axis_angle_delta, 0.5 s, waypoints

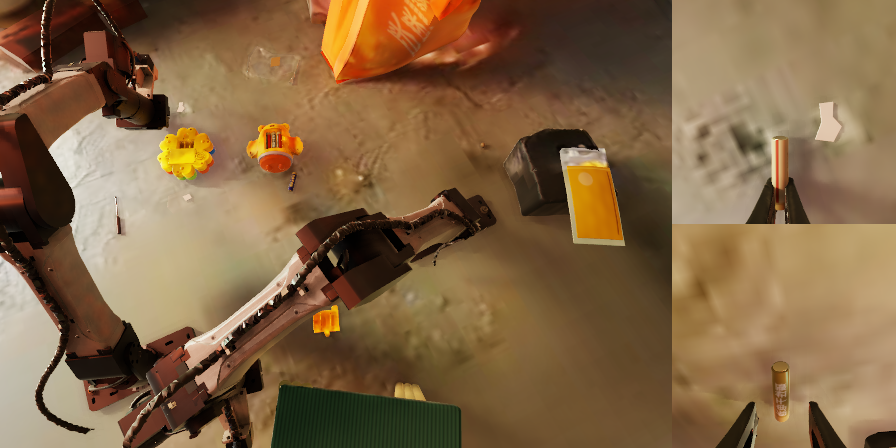R -83 151 17, 1 -1 -100, 19 98 -1, 37. L 482 137 14, 33 -15 -93, -41 -91 0, 9. Camera -122 -20 701, 30 -13 -94, -42 -91 -1

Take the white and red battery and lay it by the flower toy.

right position: -0.1 -0.1 -0.5; rotation: -0.21 0.60 -0.77 0.3; gripper: 3.8
left position: 0.1 0.1 -0.3; rotation: 0.50 0.75 0.44 0.5; gripper: 0.0
